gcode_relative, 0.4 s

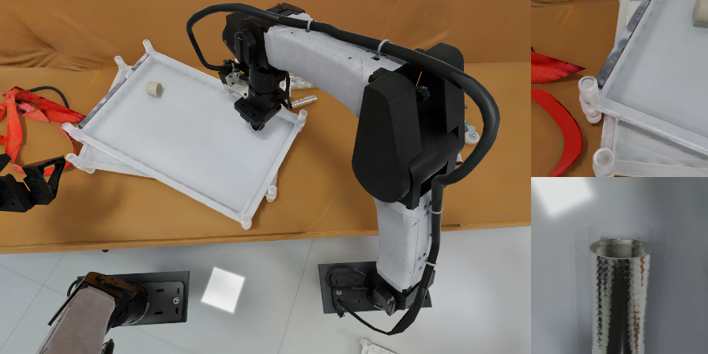R 374 -14 64, 4 6 -100, 70 -71 -2, 19. L 240 383 166, 83 -10 -54, -11 -99 1, 91. Camera 43 3 567, 36 -5 -93, -5 -100 4

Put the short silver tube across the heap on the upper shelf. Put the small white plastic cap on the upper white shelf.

T1 G91 G1 X-3.4 Y3.7 Z3.0 A0.6 B0.4 C0.5 S56.9
T2 G91 G1 X0.0 Y0.0 Z0.0 A0.0 B0.0 C0.0 S91.7
